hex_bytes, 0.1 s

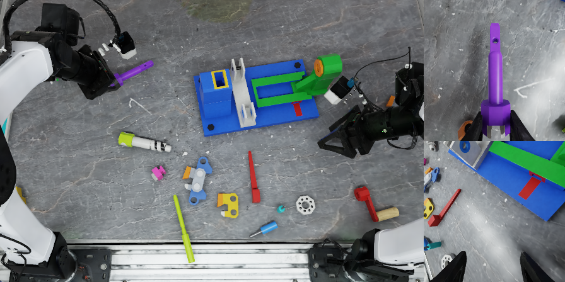R 265 748 264, -64 76 6, 58 43 70, 62. L -222 754 399, 32 92 23, 56 2 -83, 29. Camera 815, 1 95 32, 100 -1 0

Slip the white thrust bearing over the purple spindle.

7A97678297AA7617DC56F8048057F7800800800FFF
